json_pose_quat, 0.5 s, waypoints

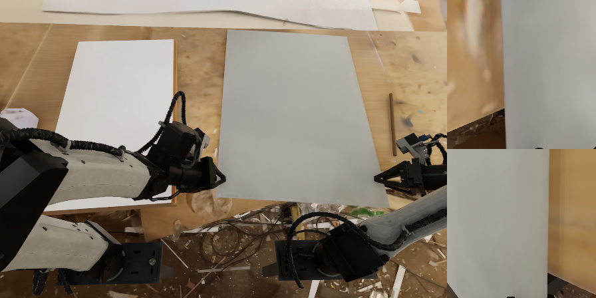R 184 -414 10, 21 71 -67, -6 -67 -74, 18. L 188 0 15, 16 -66 -73, -5 -75 66, 17. Camera -41 4 618, 46 -3 -89, -2 -100 2
{"right": {"position": [0.184, -0.414, 0.010], "rotation": [0.399, -0.910, 0.072, -0.084], "gripper": 0.018}, "left": {"position": [0.188, 0.000, 0.015], "rotation": [0.357, 0.931, 0.004, 0.082], "gripper": 0.017}}

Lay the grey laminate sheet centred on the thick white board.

{"right": {"position": [0.195, -0.384, 0.074], "rotation": [0.387, -0.906, 0.034, -0.166], "gripper": 0.000}, "left": {"position": [0.204, 0.022, 0.089], "rotation": [0.382, 0.904, -0.045, 0.187], "gripper": 0.000}}
